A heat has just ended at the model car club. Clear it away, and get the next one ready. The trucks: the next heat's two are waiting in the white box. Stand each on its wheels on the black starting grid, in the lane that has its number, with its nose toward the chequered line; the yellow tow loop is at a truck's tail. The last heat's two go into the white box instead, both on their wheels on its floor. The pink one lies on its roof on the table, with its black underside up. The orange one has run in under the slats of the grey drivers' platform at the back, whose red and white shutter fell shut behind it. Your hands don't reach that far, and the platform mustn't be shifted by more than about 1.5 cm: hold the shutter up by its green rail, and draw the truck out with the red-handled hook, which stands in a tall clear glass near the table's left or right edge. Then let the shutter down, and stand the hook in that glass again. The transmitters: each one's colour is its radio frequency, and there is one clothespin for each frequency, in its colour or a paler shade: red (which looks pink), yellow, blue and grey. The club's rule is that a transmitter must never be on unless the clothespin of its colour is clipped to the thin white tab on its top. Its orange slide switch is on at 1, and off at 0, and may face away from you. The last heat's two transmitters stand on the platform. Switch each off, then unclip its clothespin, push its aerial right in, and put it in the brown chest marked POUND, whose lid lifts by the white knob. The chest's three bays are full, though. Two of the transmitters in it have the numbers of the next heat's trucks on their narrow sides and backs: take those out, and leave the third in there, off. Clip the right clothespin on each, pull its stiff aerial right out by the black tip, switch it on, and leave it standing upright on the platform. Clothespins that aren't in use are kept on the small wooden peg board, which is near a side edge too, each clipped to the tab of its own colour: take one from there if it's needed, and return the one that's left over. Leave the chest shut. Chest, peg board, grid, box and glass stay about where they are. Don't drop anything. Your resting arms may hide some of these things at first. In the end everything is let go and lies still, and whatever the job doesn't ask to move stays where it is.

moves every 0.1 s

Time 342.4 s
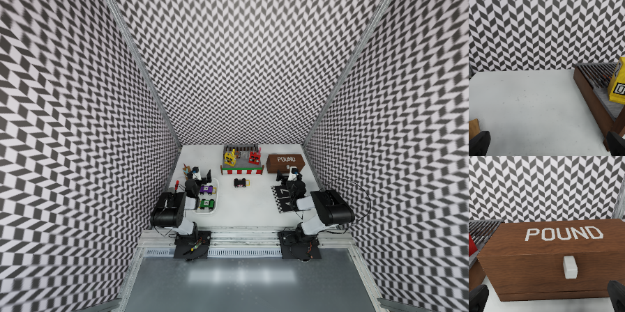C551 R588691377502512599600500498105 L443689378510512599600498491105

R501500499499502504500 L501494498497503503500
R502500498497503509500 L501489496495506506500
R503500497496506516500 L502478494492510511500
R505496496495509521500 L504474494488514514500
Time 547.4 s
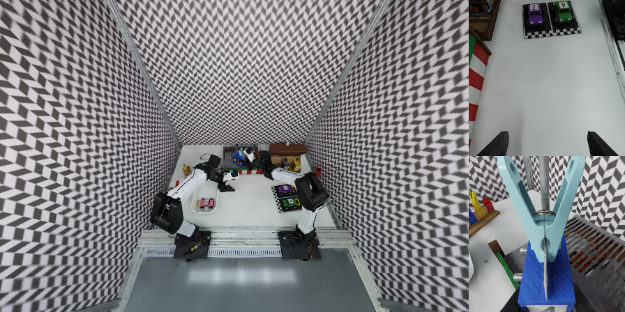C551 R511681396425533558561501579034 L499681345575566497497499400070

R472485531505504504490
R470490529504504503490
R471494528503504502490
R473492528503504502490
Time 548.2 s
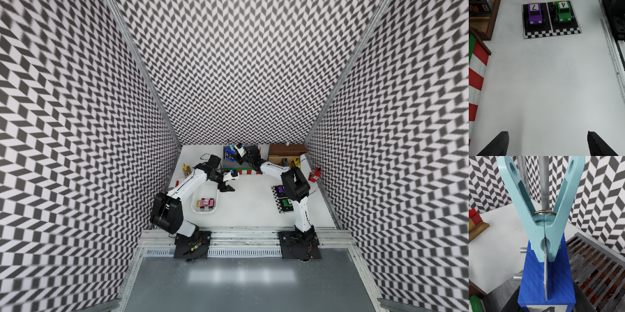C551 R497683408426531559562500578034 L499681345575566497497499400070

R488498512502503502490
R489496511502503503490
R490496511503503503490
R490496511503503503490
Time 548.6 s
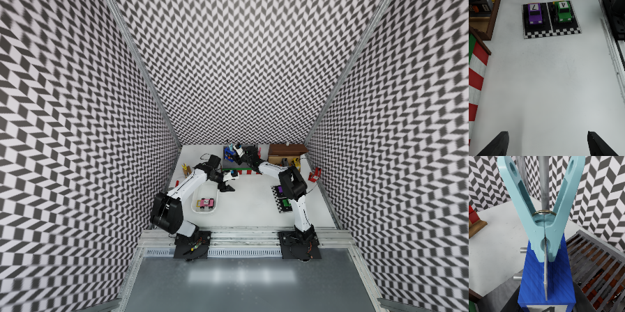C551 R495687409426533559562500578034 L499681345575566497497499400070

R490496511504502503490
R490494511504502503490
R491489510505502504490
R491486509505502504490
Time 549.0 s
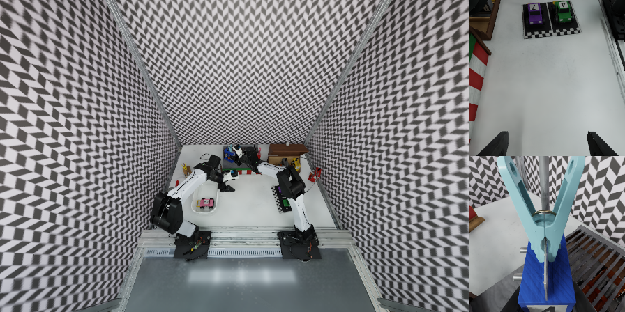C551 R495690410426534558562501578034 L499681345575566497497499400070

R492483508505502504490
R492483508505502504490
R492484508505502504490
R492484508505502504490
R493486507505502504490
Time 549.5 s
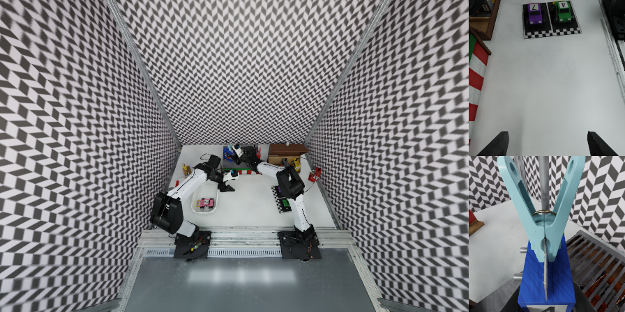C551 R493687411426531560563500578034 L499681345575566497497499400070

R496490505504502503490
R499495503
R501500502
hold
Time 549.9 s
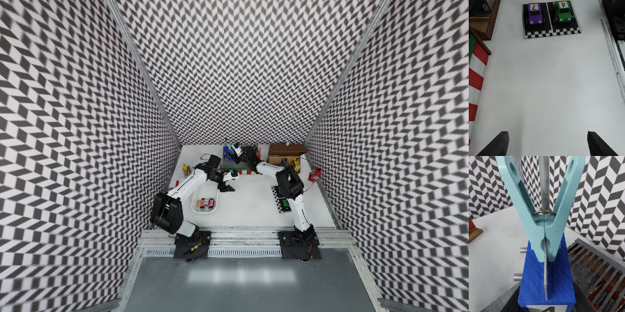C551 R492685412427528562564499577034 L499681345575566497497499400070

hold
hold
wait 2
R501506499 L498505502501496498500
R501511498499499499490 L495510503501493495500
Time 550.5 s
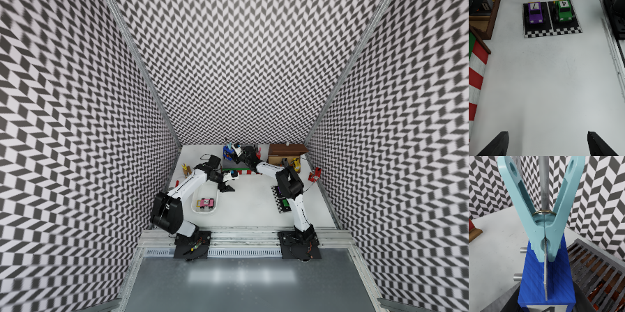C551 R492685412427528562564499577034 L499684344575566498499498400070

R501519497 L490516505502487491500
R501526496 L489512509506482487500
R501528495497499499490 L490508514509480484500
R502528495497499498490 L492506519510479482500
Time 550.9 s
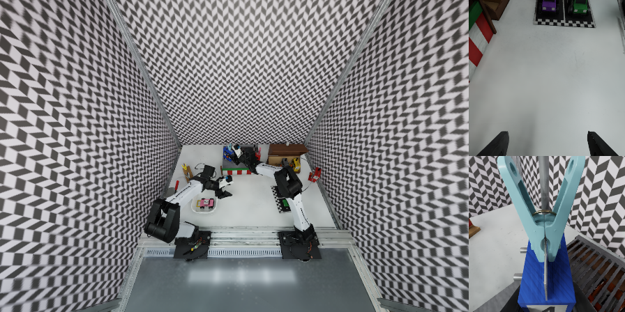C551 R492690413427528562564499577034 L493694342579560510516495401070

R502520495498499499490 L498496521510485486500
R501512495 L502487519509491490500
R501508496 L506477518510496493500
R501507496 L505480512508498495500
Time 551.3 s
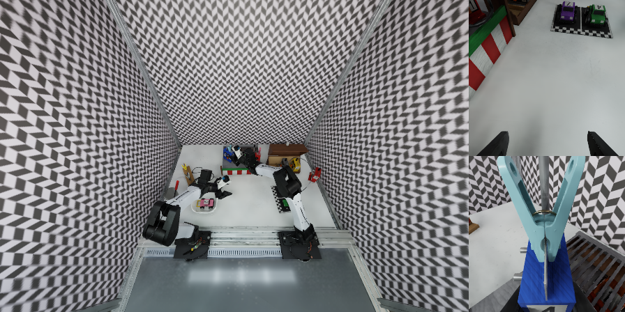C551 R492692413427527562564499577034 L492696346582553520526497403070

R501509495 L504484508506499497500
R501510495498499499490 L503487505505500497500
R501509495497499499531 L502489504504500498500
R500506497498499499531 L501492503503500499500
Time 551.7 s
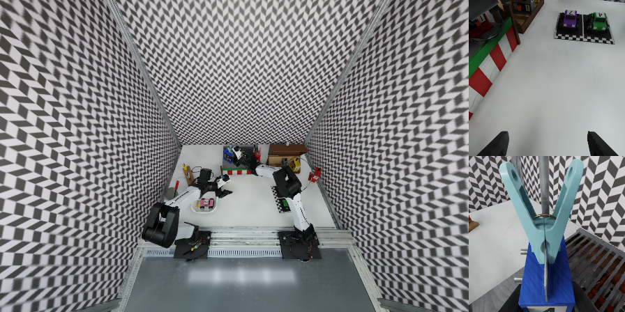C551 R492693412426527562564499577050 L493693347583550523526500404070

R500503498499499499528 L501496502
R501506497497499498500 L501498502
R501508497497499498500 L500498502
R502508498497500498500 L500498502
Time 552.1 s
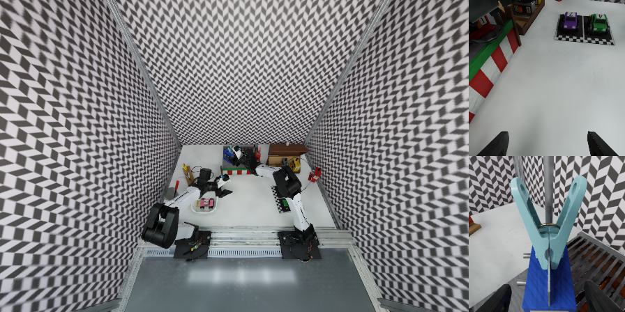C551 R492692412426526561564499577064 L493693347583550523526500404070

R502507498497500498500 L500499502
R502507498497500498500
R512500490
R523491482
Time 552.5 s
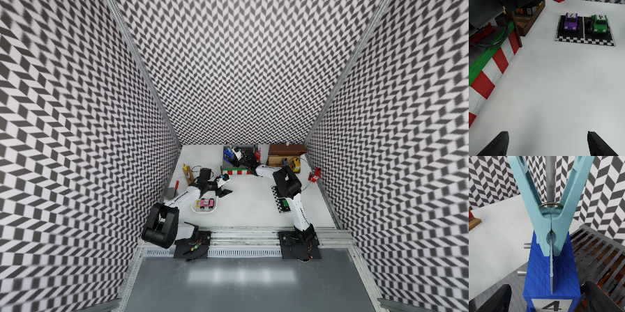C551 R493697409426531560563501578064 L493692348584550523526501404070

R522485484
R523464485505500502500
R526454487507501504500
R530457482506500503500
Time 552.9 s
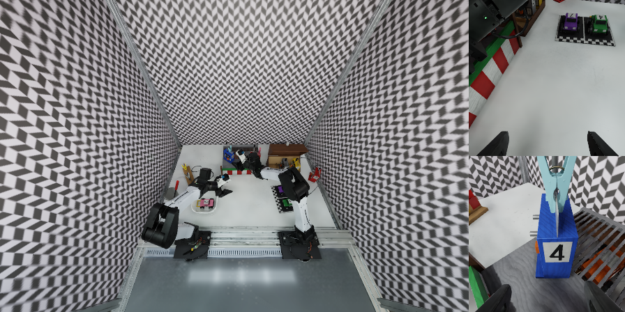C551 R501695402427535558563503577064 L493692348584550523526501404070

R531456482507502503500
R532456482507504503500
R533459481507505502500
R530463488506512502500
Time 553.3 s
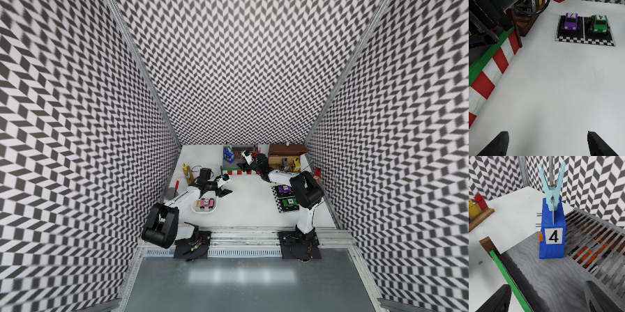C551 R511686394428534561565503576064 L493692348584550523526501404070

R527468496506520502500
R524475504505526502500
R522481506504529502500
R521483507504531502500
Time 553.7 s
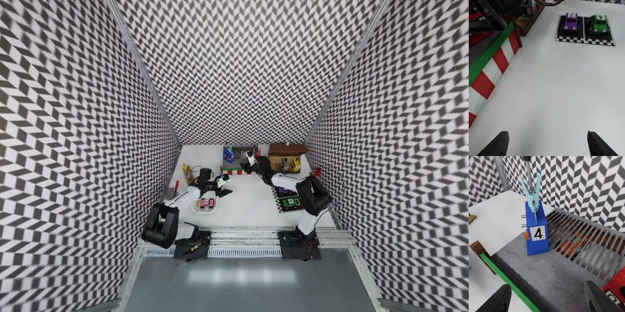C551 R516684392442534574579501562064 L493692348584550523526501404070

R523482508504532502500
R526482509505533503509
R527484508504534503509
R529488507504534503511
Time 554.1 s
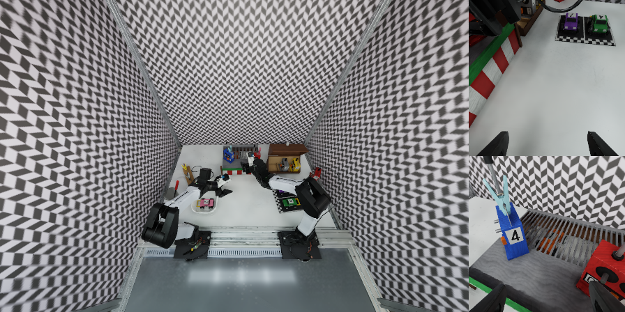C551 R520683393464534587592499539073 L493692348583550523527501404070

R529491506504534503507
R529496505503535502511
R528500505503535502508
R525505506502533501514
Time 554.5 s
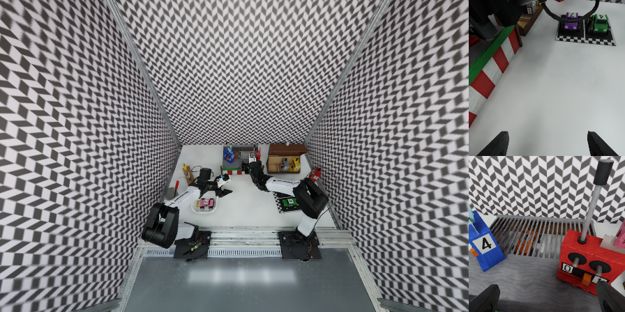C551 R525684392489532594599499512087 L493692348583550523527501404070

R523506506502530501511
R522504505502526501506
R517499504503519501500
R514498503503517501510
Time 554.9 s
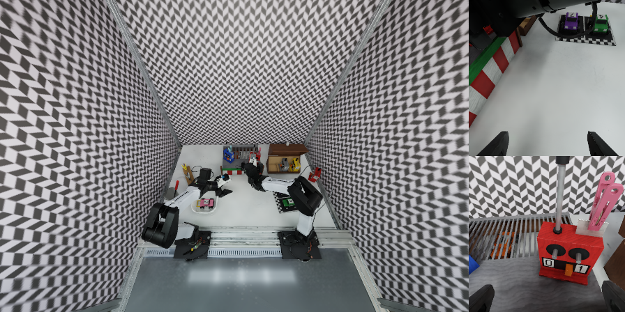C551 R530687393509532594600499491097 L493692348583550523527501404070

R512498503503516501510
R510500503502516501506
R510502502502516500500
R510502502502515500500
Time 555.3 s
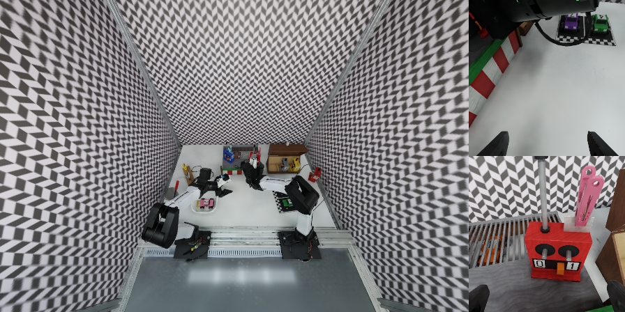C551 R532688393519532593598500480105 L493692348583550523527501404070

R509500501502512499500
R507497501502509499500
R505495501502507500500
R503494502503505500500
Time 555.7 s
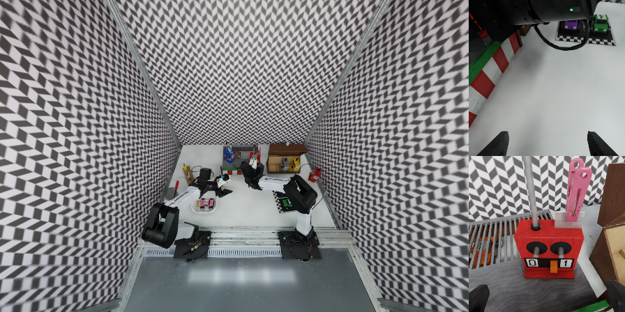C551 R533689393524532591597499475105 L493692348583550523527501404070

R502494502503504500500
R501496502502503499500
R500497501
R500498501
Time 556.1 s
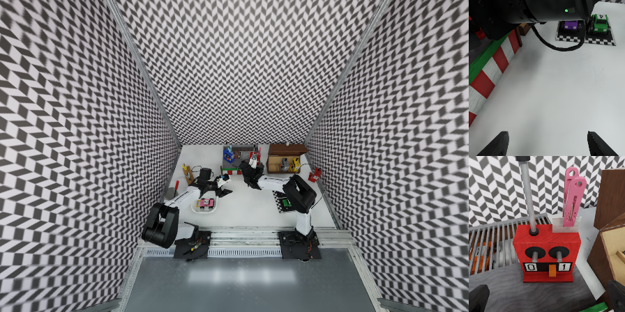C551 R534688394527530591596499472105 L493692348583550523527501404070

hold
hold
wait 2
R501502506
R503503512
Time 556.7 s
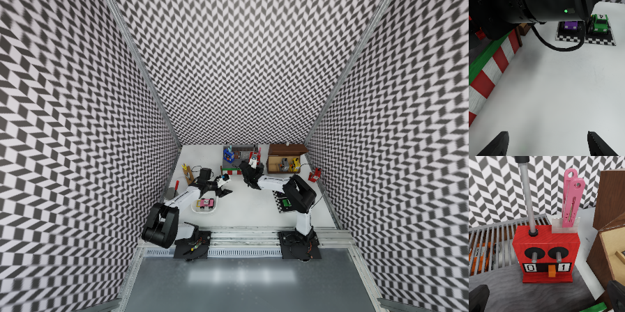C551 R533688394528530591596499471105 L493692348583550523527501404070

R506505523
R508506532
R510505536
R508504536500498501500
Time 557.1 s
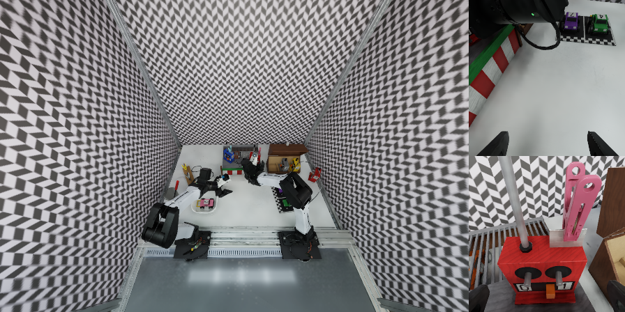C551 R537691402531530590595498468105 L493692348583550523527501404070

R504501531501497501500
R502499528501496501500
R500498519501496501500
R498498511500496501500
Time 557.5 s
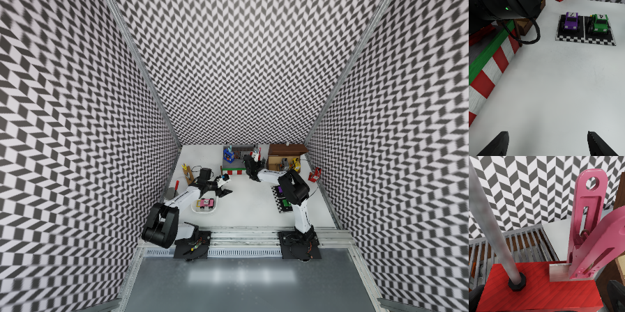C551 R539692409531530590595499468105 L493692348583550523527501404070

R497498506500497501500
R496498504500497501500
R497499504
R498500504
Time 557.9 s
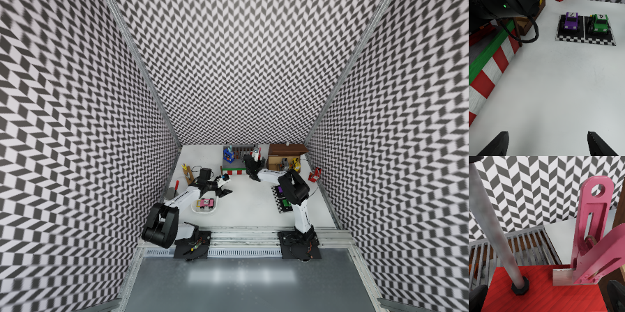C551 R539691410529530591595500469105 L493692348583550523527501404070

R498500503500498500460
R499500502500498500460
R499499502500499500460
R500499501500499500460
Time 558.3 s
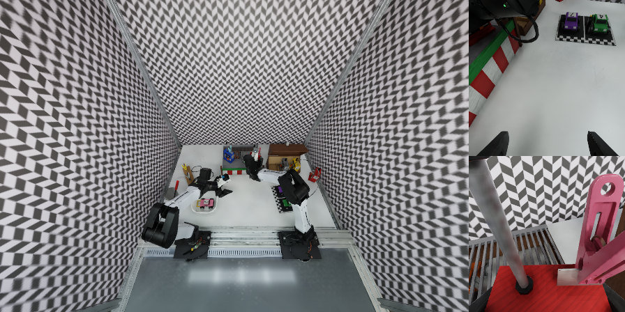C551 R538691410528530591596499471080 L493692348583550523527501404070

R500499501500500500460
R500500500500500500460
R500490500
R500480500
R500471500
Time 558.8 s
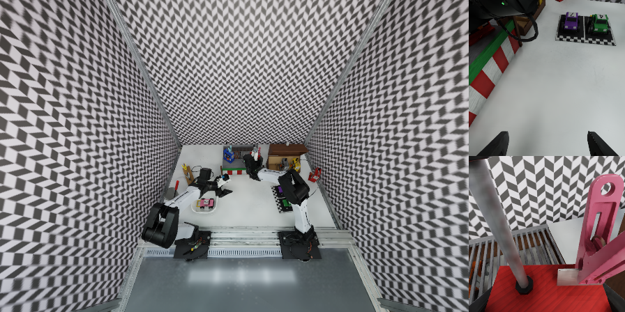C551 R538691411527532591596498472080 L493692348583550523527501404070

R501462499
R503453499503501502490
R504446498504501502490
R504448497505502503490
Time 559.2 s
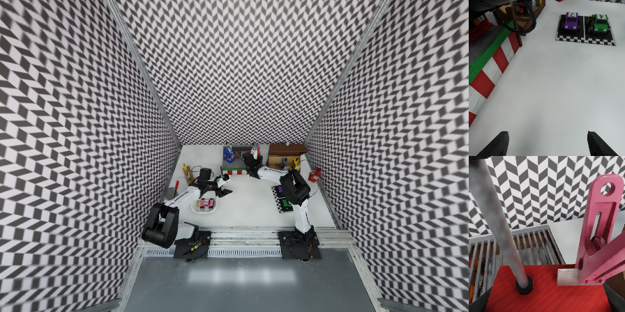C551 R537688411527534590596495473080 L493692348583550523527501404070

R505454497506502504490
R505463497506502504490
R506470497505502503490
R505471497505502503490
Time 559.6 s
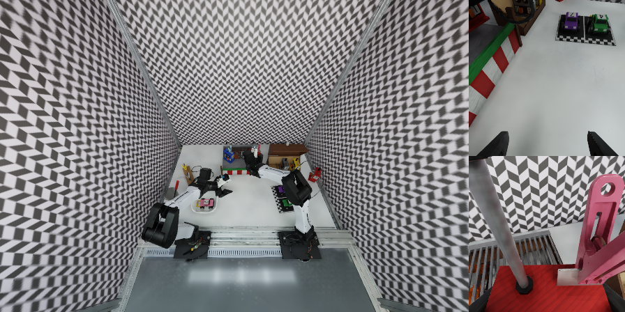C551 R537684411527534590596496473080 L493692348583550523527501404070

R505470497505502503490
R505471498505502503490
R504477499505502503490
R503487500503502502490
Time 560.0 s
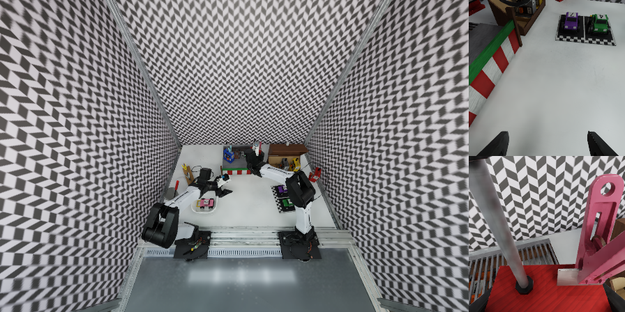C551 R537677410526531591596499473080 L493692348583550523527501404070

R502498500
R501502501
R501503501
R500503501
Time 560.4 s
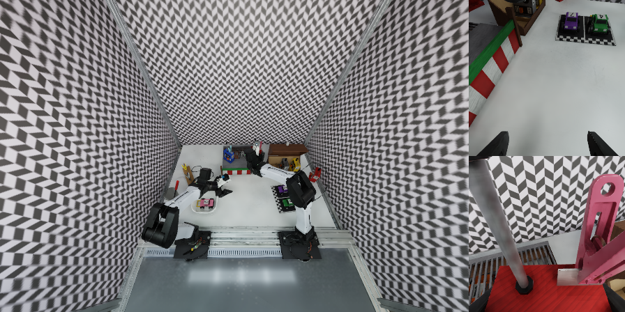C551 R538676410527530591596500472080 L493692348583550523527501404070

R500503501
R499504501
R499504500
R499504500
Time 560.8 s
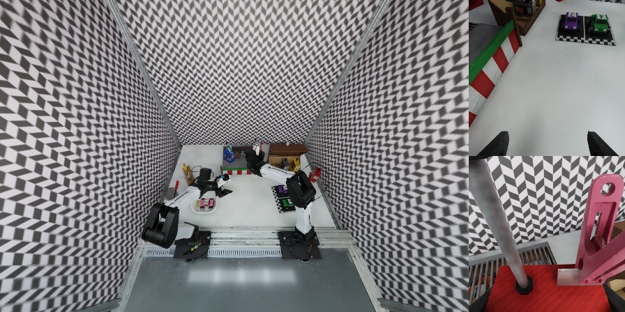C551 R538676411527530591596501471080 L493692348583550523527501404070

R499505500
R499504500
R496505488
R492505476
R490506463
R486503452
R486495448
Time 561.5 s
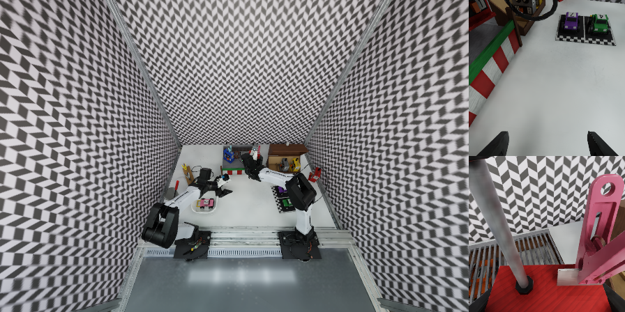C551 R534679401527532591596499472080 L493692348583550523527501404070

R490490449
R494492450
R496498450500503499490
R501502464499503498490
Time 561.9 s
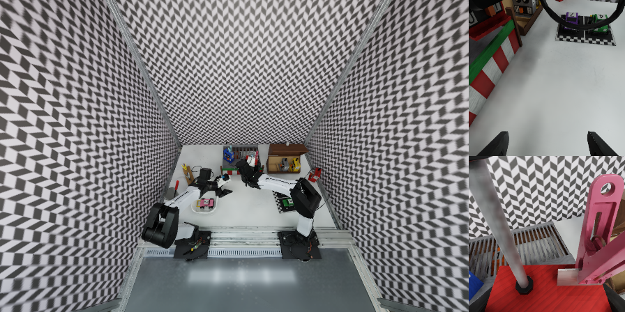C551 R528676388525530592596502473080 L493692348583550523527501404070

R503504463498502497490
R505505459498501497490
R504504451499500497490
R500509448499498497490
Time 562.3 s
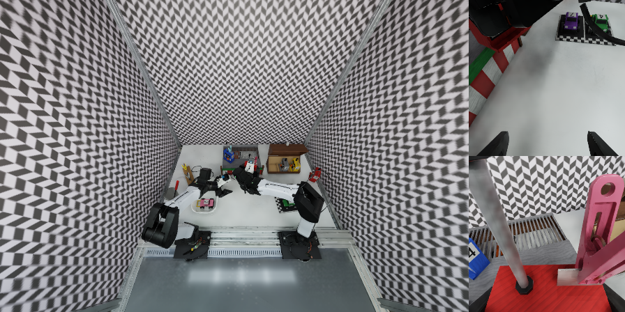C551 R525677376523531592597502475080 L493692348583550523527501404070

R502515450499498497490
R507521454499499497490
R509529459499500496490
R509532462499500497490
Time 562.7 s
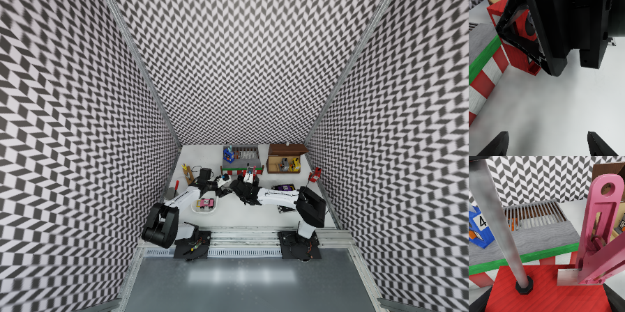C551 R523684363519532593598502479080 L493692348583550523527501404070

R509534465500500497490
R510526475500500496490
R511531480500501495490
R510534484501501495490
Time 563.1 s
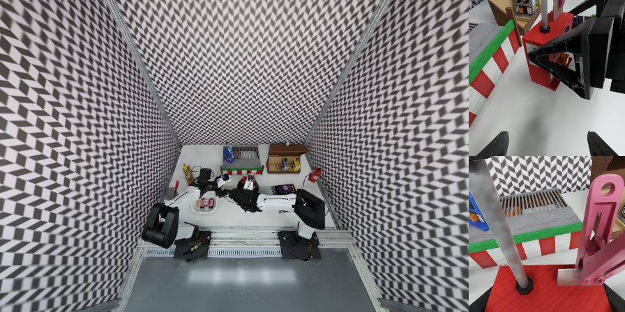C551 R522690356517533593598504481080 L493692348583550523527501404070

R510534486501501494490
R509535488500500493490
R509529493501501494490
R509524495501501495490
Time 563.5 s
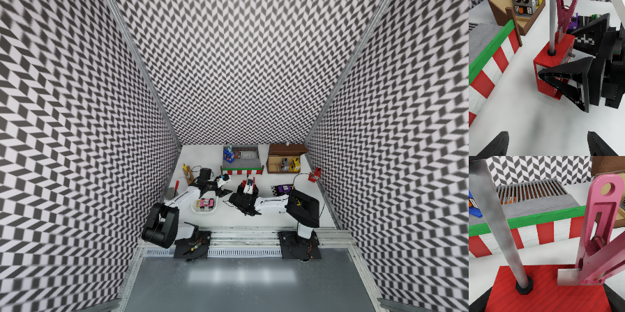C551 R522698354517533593598504481080 L493692348583550523527501404070

R510523495501501494490
R511521494501501494490
R511520494501501494490
R511519494500501493490
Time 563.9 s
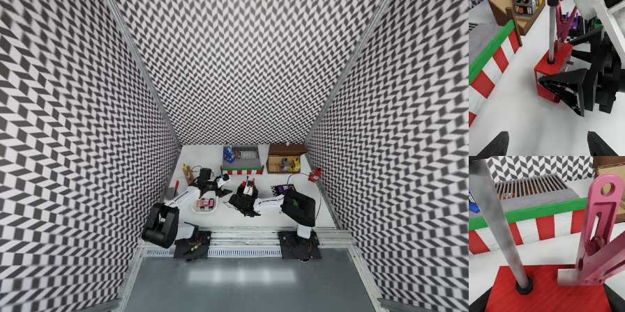C551 R522702354516532593598505481080 L493692348583550523527501404070

R511516494500501493490
R511516494500501493490
R511517494500501493490
R512518494500501492490
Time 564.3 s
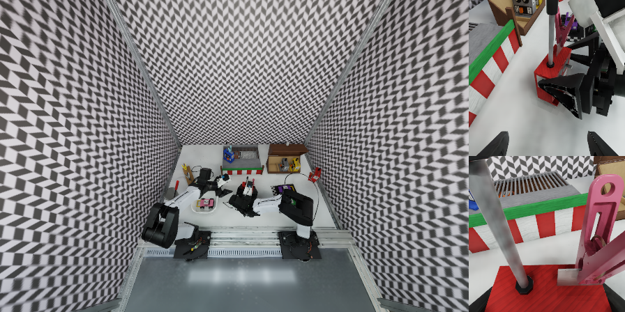C551 R522704355516532593598506481080 L493692348583550523527501404070

R513516493500501492490
R513513493500501492490
R513510493500501492490
R513510493500501492490
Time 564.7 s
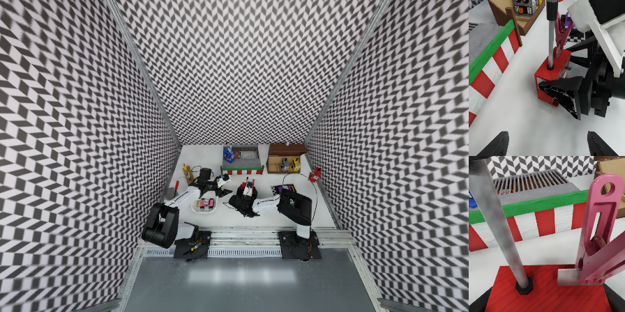C551 R522705355517533593598506480080 L493692348583550523527501404070

R513510493500500492490
R513510493500500492490
R511509494500500492490
R506504497500500494490
